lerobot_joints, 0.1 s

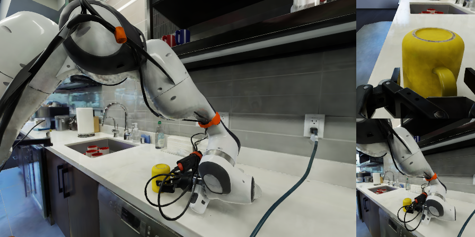R joints -25 36 -1 -109 57 84 29, 499 10 50, -9 97 -21, 100 10 0, 89. Camera 109 -429 359, 73 67 -9, 68 -74 0
{"j1.pos": -25.2, "j2.pos": 36.4, "j3.pos": -1.4, "j4.pos": -109.2, "j5.pos": 56.6, "j6.pos": 84.0, "j7.pos": 29.1, "grip.pos": 100}

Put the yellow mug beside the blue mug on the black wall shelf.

{"j1.pos": -25.7, "j2.pos": 36.8, "j3.pos": -1.2, "j4.pos": -108.9, "j5.pos": 56.6, "j6.pos": 83.8, "j7.pos": 29.0, "grip.pos": 100}
